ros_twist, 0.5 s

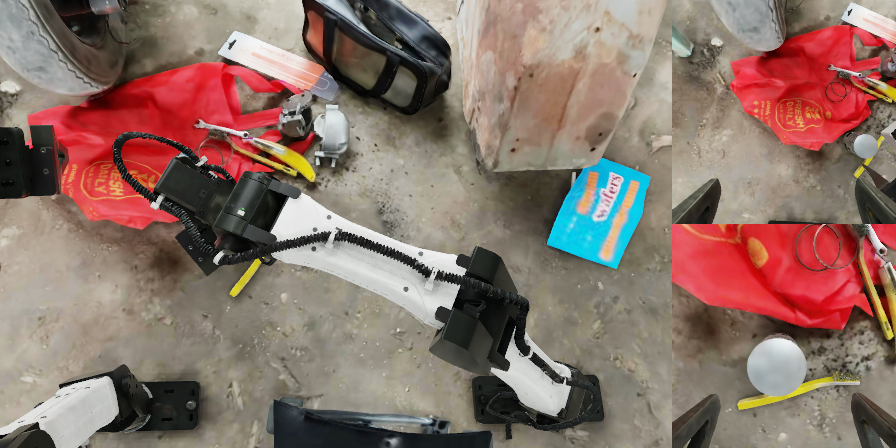R 254 158 112, 28 22 -93, 64 -77 1, 94. L 270 361 312, 49 3 -87, 3 -100 -1, 94. Camera 32 38 834, 29 -5 -96, -2 -100 4

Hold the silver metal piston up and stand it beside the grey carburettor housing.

right_twist: {linear: {x: 0.001, y: -0.001, z: 0.003}, angular: {x: -0.01, y: 0.00, z: 0.00}}
right_gripper: {position: 0.094}
left_twist: {linear: {x: 0.000, y: 0.000, z: 0.000}, angular: {x: 0.00, y: 0.00, z: 0.00}}
left_gripper: {position: 0.094}
